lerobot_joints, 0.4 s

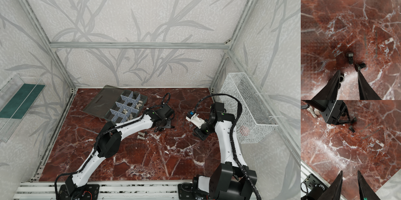R joints -14 75 65 -68 -19 -55, 258 -311 154, 27 27 -93, 69 -72 -1, 31. L joints -53 141 121 -38 -8 -38, 381 -165 47, 42 -34 -84, -27 -93 25, 37. Camera -118 -62 888, 64 0 -77, 0 -100 0
{"right_j1.pos": -13.6, "right_j2.pos": 75.0, "right_j3.pos": 64.7, "right_j4.pos": -67.7, "right_j5.pos": -18.7, "right_j6.pos": -55.4, "right_grip.pos": 33, "left_j1.pos": -53.3, "left_j2.pos": 140.6, "left_j3.pos": 121.3, "left_j4.pos": -38.2, "left_j5.pos": -8.0, "left_j6.pos": -38.3, "left_grip.pos": 40}

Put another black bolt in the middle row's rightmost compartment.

{"right_j1.pos": -13.6, "right_j2.pos": 75.0, "right_j3.pos": 64.7, "right_j4.pos": -67.7, "right_j5.pos": -18.7, "right_j6.pos": -55.4, "right_grip.pos": 33, "left_j1.pos": -53.0, "left_j2.pos": 141.6, "left_j3.pos": 122.9, "left_j4.pos": -37.5, "left_j5.pos": -9.7, "left_j6.pos": -38.1, "left_grip.pos": 41}
